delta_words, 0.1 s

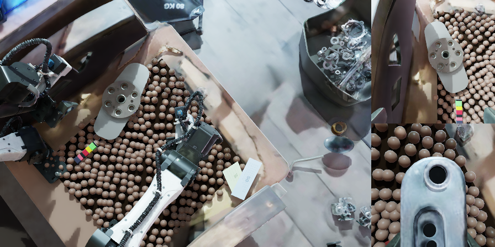R 2 1020 174, 2 89 46, 98 -9 15, 54. L -302 845 260, 40 83 39, 69 0 -72, 93. Camera 1123, 0 98 21, 100 0 0

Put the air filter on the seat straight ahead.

R left 25 up 1 away 4 tipaway 2 cw 8 tipright 4 close 24 L right 0 open 1
